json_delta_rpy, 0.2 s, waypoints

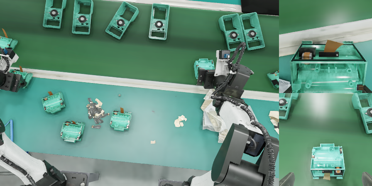R 461 -302 91, 80 11 -59, 12 -99 -1, 94. L 355 470 46, 29 -11 -95, -18 -98 5, 72. Camera 66 -42 865, 33 2 -94, 9 -100 1

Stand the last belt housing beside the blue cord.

{"right": {"position": {"x": -0.4, "y": 0.1, "z": -0.8}, "rotation": {"roll": 0.1, "pitch": 0.4, "yaw": 0.0}, "grip": 1.00}, "left": {"position": {"x": -30.8, "y": 7.4, "z": 20.0}, "rotation": {"roll": 1.8, "pitch": -2.3, "yaw": -0.4}, "grip": 0.70}}
